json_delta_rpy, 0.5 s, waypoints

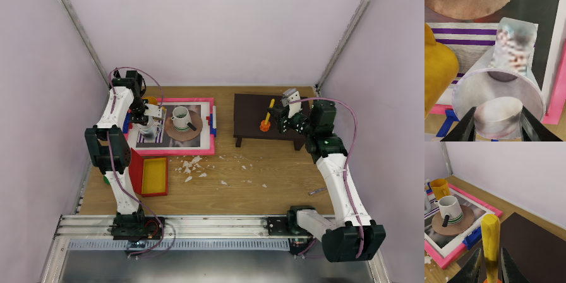R 330 -193 323, 75 59 -30, 62 -78 0, 10. L 414 308 140, 13 0 -99, -99 -1 -13, 27. Camera -173 16 950, 51 0 -86, 0 -100 0

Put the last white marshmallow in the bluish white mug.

{"right": {"position": {"x": 0.0, "y": -0.1, "z": 0.1}, "rotation": {"roll": -0.1, "pitch": -0.1, "yaw": 0.0}, "grip": 0.00}, "left": {"position": {"x": 6.1, "y": 2.3, "z": -34.3}, "rotation": {"roll": 0.0, "pitch": -0.8, "yaw": 0.0}, "grip": 0.18}}
